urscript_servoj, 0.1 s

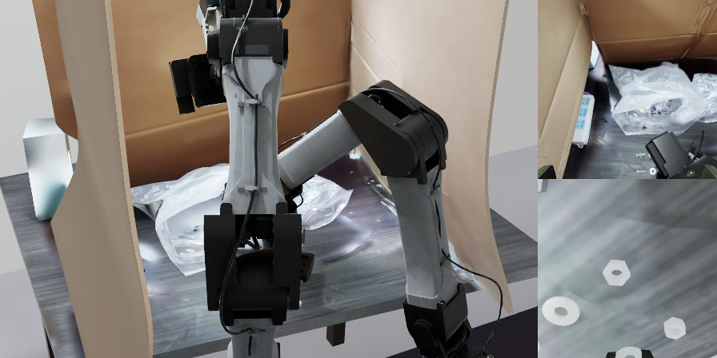R joints 26 105 61 -47 1 67, 270 -18 15, -1 -2 -100, -65 -76 3, 16. L joints -23 65 99 -68 -18 -12, 269 90 424, 84 -2 -54, -3 -100 0, 92. Camera -669 438 844, 79 -37 -49, -42 -91 0
servoj([0.4609, 1.8407, 1.0592, -0.8151, 0.0173, 1.1680]) # right
rq_move(210) # right
servoj([-0.4074, 1.1328, 1.7197, -1.1905, -0.3201, -0.2131]) # left
rq_move(0) # left

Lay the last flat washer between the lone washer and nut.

servoj([0.4596, 1.8336, 1.0631, -0.8174, 0.0009, 1.1581]) # right
rq_move(226) # right
